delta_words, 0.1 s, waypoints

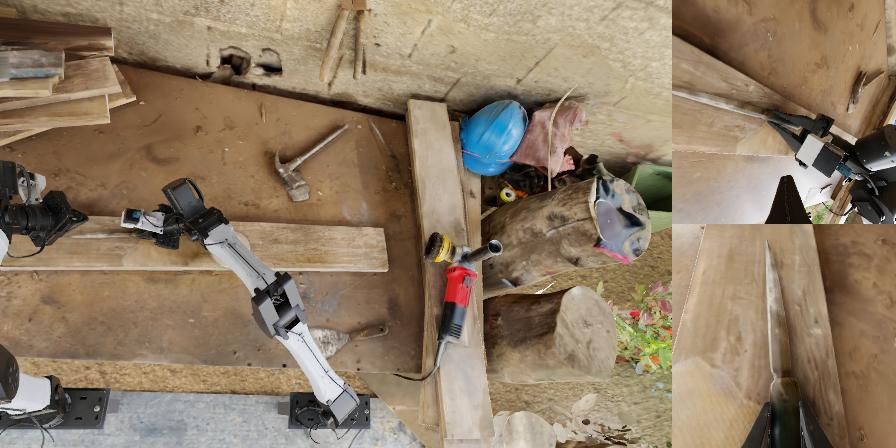R -177 1108 395, -72 69 0, -5 -6 100, 21. L -280 963 362, 50 77 39, 60 -64 49, 0. Camera 1147, 26 89 38, 96 -28 0

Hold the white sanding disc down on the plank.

R right 17 up 61 near 4 tipaway 3 cw 2 tipleft 3 close 21 L left 1 up 1 tipaway 0 open 1
